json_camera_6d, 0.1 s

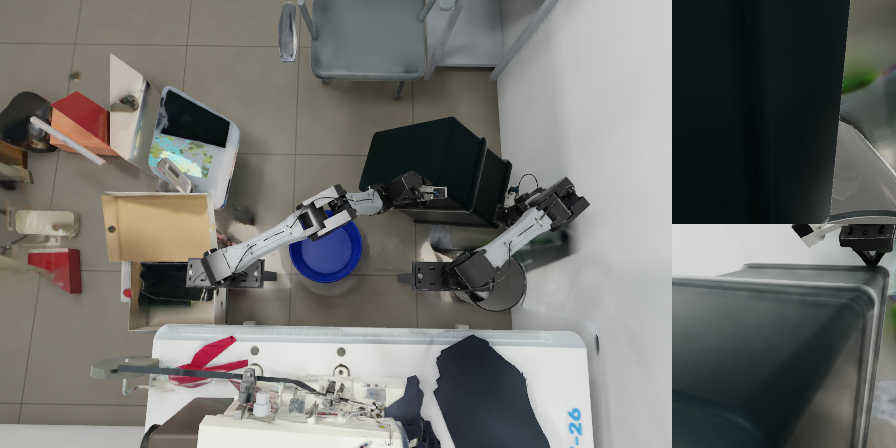R 314 -111 1173, 82 -13 56, 6 99 14, 41. L 635 -15 1372, 2 17 98, 96 27 -7, 0. Camera 1705, 0 -16 -99
{"right": {"position": [0.314, -0.111, 1.173], "rotation": [0.573, 0.079, -0.816, 0.061, 0.988, 0.139], "gripper": 0.041}, "left": {"position": [0.635, -0.015, 1.372], "rotation": [0.282, -0.946, 0.160, 0.959, 0.275, -0.066], "gripper": 0.000}}

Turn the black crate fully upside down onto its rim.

{"right": {"position": [0.302, -0.122, 1.188], "rotation": [0.606, 0.061, -0.793, 0.102, 0.983, 0.154], "gripper": 0.041}, "left": {"position": [0.620, -0.014, 1.376], "rotation": [0.273, -0.947, 0.168, 0.962, 0.271, -0.032], "gripper": 0.000}}
